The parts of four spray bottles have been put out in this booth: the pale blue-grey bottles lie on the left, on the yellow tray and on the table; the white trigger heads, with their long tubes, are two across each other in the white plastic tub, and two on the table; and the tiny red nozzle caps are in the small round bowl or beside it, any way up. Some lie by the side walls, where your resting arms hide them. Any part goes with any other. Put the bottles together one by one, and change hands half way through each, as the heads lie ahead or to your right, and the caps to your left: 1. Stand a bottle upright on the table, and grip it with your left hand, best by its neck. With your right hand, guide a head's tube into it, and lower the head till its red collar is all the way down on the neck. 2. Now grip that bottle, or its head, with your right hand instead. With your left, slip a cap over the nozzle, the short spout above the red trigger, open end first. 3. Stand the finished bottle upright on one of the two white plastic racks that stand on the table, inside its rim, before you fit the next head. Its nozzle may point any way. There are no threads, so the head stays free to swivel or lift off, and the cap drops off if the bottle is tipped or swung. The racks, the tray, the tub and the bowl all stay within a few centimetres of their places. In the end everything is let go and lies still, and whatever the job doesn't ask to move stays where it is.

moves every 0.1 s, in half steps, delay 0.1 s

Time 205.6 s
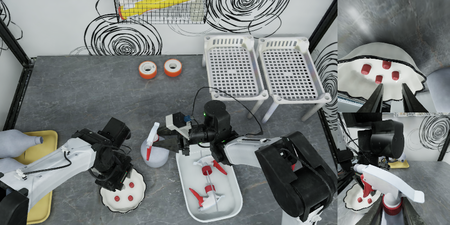C559 R488673332401511490490502599031 L468702308523597491536501593032

L516522500501492494500
L512514497501496494500
L508512497
L509510495
L507510493
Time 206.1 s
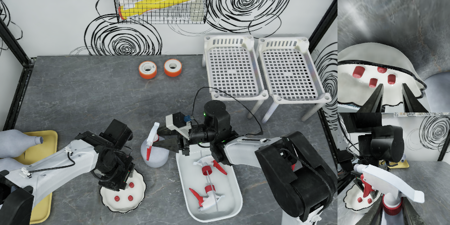C559 R488673332401511490490502599031 L469703309524597492533499594032

L507508493
L507508493
L507506495
L506504497
L504502498
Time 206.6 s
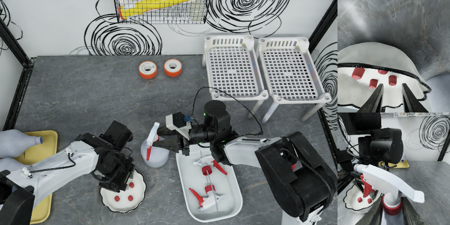C559 R488673332401511490490502599031 L469704308526596492533499594032

hold
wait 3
L500502500
L502504502
L506510501
L508514501
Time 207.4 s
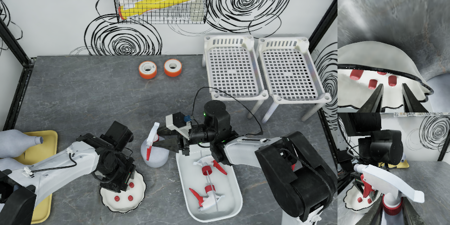C559 R488673332401511490490502599031 L470705308526596491533500594032

L508516499
L508516497
L506512499
L506508503
L504504504
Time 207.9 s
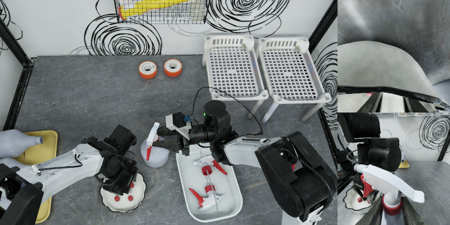C559 R488673332401511490490502599031 L471707307526596491534500594032

L504502504
L504502504
L504502504
L504502504502500500494
L502502504502500500494
L500502502500500500488
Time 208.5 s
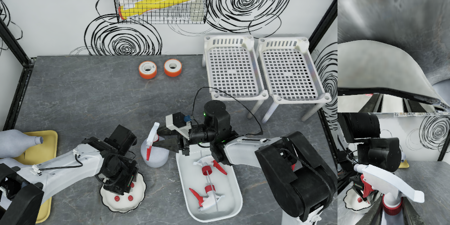C559 R488673332401511490490502599031 L472707307526596491533499594026

L498502500500500502488
L498502498498500502488
L496500498498500502491
L496500498498500502491
L496500498498500502495
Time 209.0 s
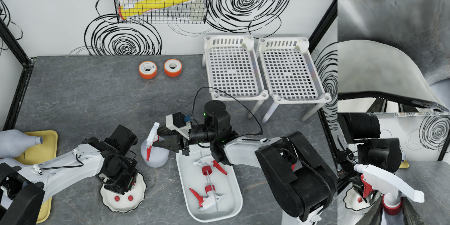C559 R488673332401511490490502599031 L472708308526596492533499594016

L496500498498500502495
L493488491496500504495
L489476487493500505504
L491446491
L498416504502500500500
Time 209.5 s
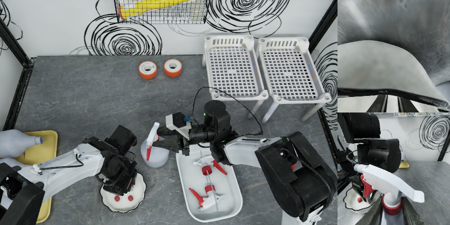C559 R488673332401511490490502599031 L471707305524596487533504594016

L505412513506500497500
L503420510509500495500
L500448504504500496500
L496468500
L498474502
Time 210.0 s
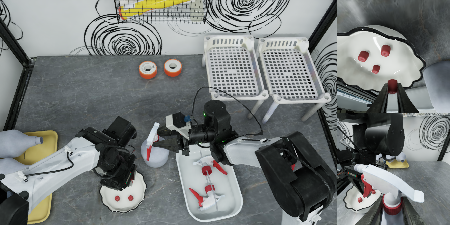C559 R488673332401511490490502599031 L471697306524596488533503594016

L501476506506500497500
L501476508509500495500
L503476510509500495500
L503478510509500495500
L503486508
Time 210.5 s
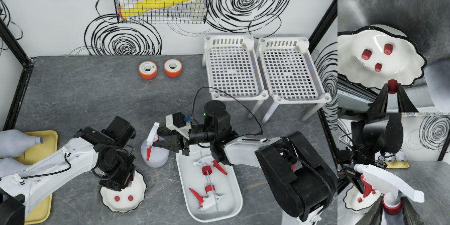C559 R488673332401511490490502599031 L471695307526596490533501594016

L502494504
hold
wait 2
R499498508498508500500 L500494504508512499500
R498494514500516500500 L499490506514524500500
R500492516500528500500 L501478510528544497500
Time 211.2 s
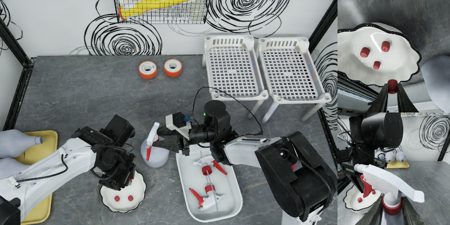C559 R488673332401511490491502600031 L472693307526596492536498593016

R504492517500540500500 L503468512541560497500
R505492513500550500500 L504458515553578498500
R507490513500554500500 L506456515562590501500
R507492513498552500500 L504458515568596508500
R507494509498546502500 L504458517571598510500
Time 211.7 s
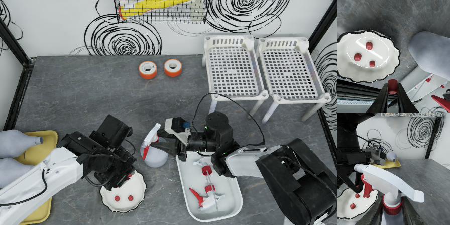C559 R488673332402512515515501599031 L472682309530594512575468558016

R507494509498536502500 L506454521575600515500
R507496507498526502500 L507450525578600519500
R507496505496518502500 L509448527582598523500
R508496503496512500500 L511446529583596528500
R510496503496510500500 L511444529585590532500
